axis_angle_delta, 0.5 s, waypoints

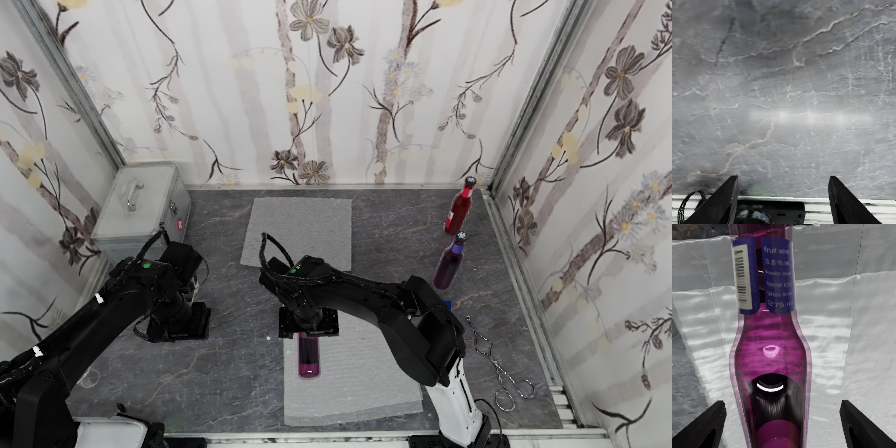R 240 0 49, 1 -2 -100, 4 -100 2, 82. L 211 254 106, 0 -1 -100, 5 -100 1, 65. Camera -120 -48 891, 63 -1 -78, -1 -100 1

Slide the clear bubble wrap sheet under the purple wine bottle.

right position: 0.0 0.6 -1.8; rotation: 0.41 0.73 0.55 1.7; gripper: 4.2
left position: 0.0 0.0 0.0; rotation: 0.50 0.86 -0.12 0.3; gripper: 6.5
